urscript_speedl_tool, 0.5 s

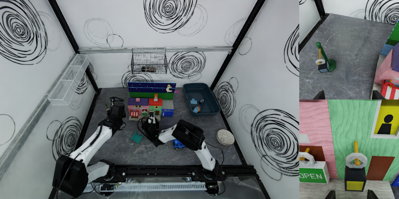R 16 825 501, 2 27 96, 100 -3 -1, 37. L -227 685 479, -28 52 81, 95 1 32, 53. Camera 890, 0 77 64, 100 0 0

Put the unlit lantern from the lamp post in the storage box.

speedl(in_tool([0.001, -0.011, -0.011, 0.03, 0.01, 0.03]), a=5) # right
rq_move(148) # right
speedl(in_tool([-0.048, -0.061, 0.104, 0.21, -0.06, -0.06]), a=5) # left
rq_move(98) # left
